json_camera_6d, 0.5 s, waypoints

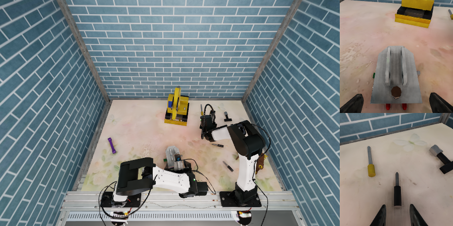R 280 64 1028, 30 -30 91, 93 28 -22, 34. L 33 282 788, -17 -32 93, 98 -16 13, 92. Camera 874, 1 -64 -77
{"right": {"position": [0.280, 0.064, 1.028], "rotation": [0.188, -0.913, -0.361, 0.935, 0.279, -0.219], "gripper": 0.034}, "left": {"position": [0.033, 0.282, 0.788], "rotation": [-0.104, -0.934, -0.342, 0.980, -0.156, 0.126], "gripper": 0.092}}

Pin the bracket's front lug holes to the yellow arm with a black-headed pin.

{"right": {"position": [0.289, 0.068, 1.066], "rotation": [0.192, -0.914, -0.358, 0.936, 0.280, -0.214], "gripper": 0.034}, "left": {"position": [0.033, 0.285, 0.804], "rotation": [-0.095, -0.932, -0.349, 0.980, -0.150, 0.133], "gripper": 0.092}}
